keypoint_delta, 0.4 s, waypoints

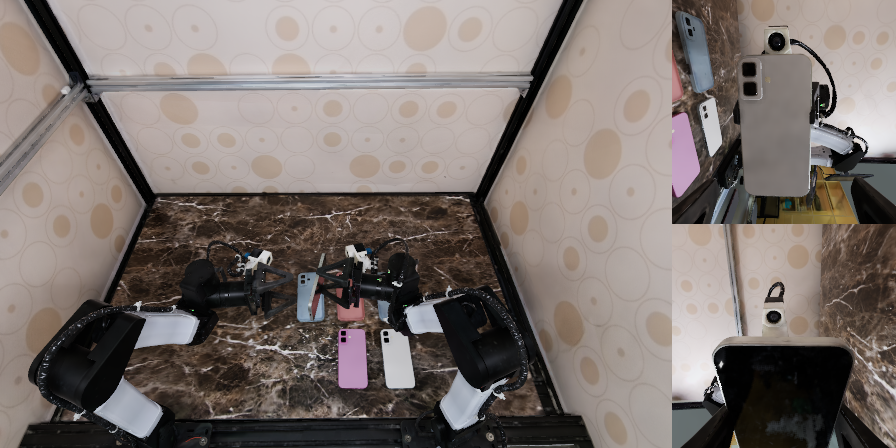R -24 713 425, -99 3 15, 2 100 -4, 71. L -101 702 394, 99 1 10, 1 -100 2, 94. Camera 900, 1 77 64, 100 -1 0

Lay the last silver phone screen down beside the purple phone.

R500494501500517498498480503 L500500500500495500499504500
